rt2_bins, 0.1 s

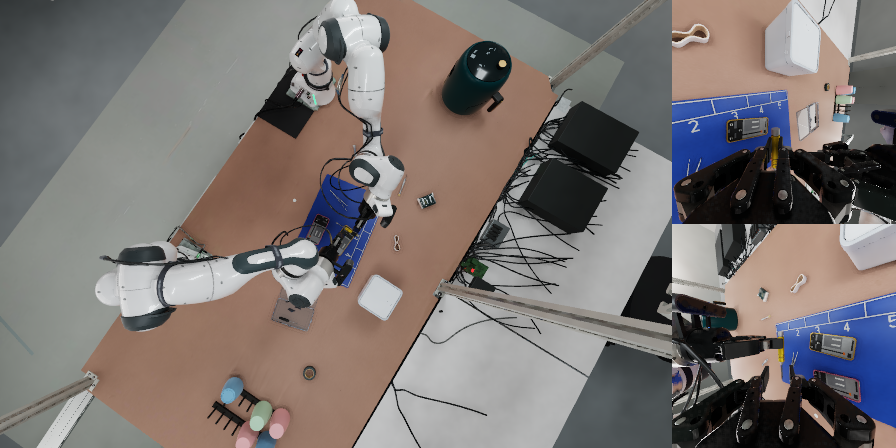R 475 -44 231, -1 71 -71, 1 -71 -71, 36. L 511 6 191, 1 -69 -72, 2 -72 69, 14. Camera 513 -136 1423, -7 10 -99, 84 54 0

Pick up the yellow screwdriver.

0 128 128 128 128 128 128 152 128 128 128 128 128 128 255
